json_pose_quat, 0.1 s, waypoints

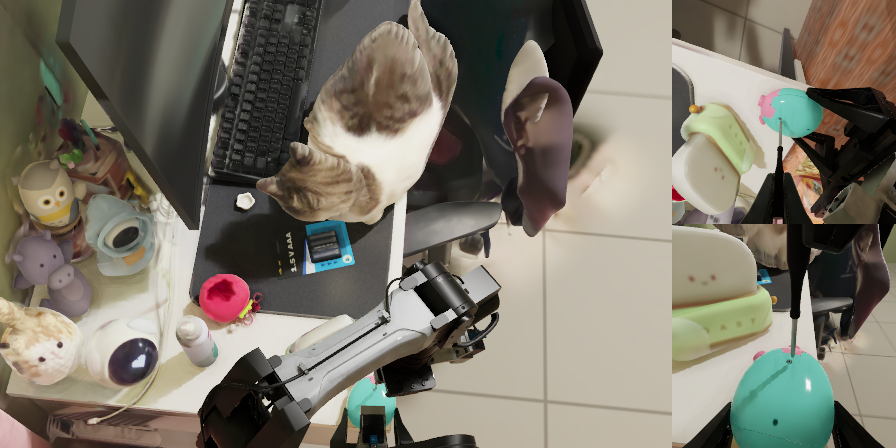R 154 -54 14, 94 -11 -32, -12 -99 0, 69. L 188 -71 117, -1 23 -97, -99 -12 -2, 8. Camera -115 27 1219, 43 -5 -90, -11 -99 0
{"right": {"position": [0.154, -0.054, 0.014], "rotation": [0.037, 0.810, -0.047, 0.583], "gripper": 0.069}, "left": {"position": [0.188, -0.071, 0.117], "rotation": [0.082, -0.744, 0.659, 0.079], "gripper": 0.008}}

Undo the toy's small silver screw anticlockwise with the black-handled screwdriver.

{"right": {"position": [0.155, -0.054, 0.014], "rotation": [0.038, 0.810, -0.049, 0.583], "gripper": 0.063}, "left": {"position": [0.189, -0.069, 0.113], "rotation": [0.083, -0.746, 0.655, 0.083], "gripper": 0.000}}
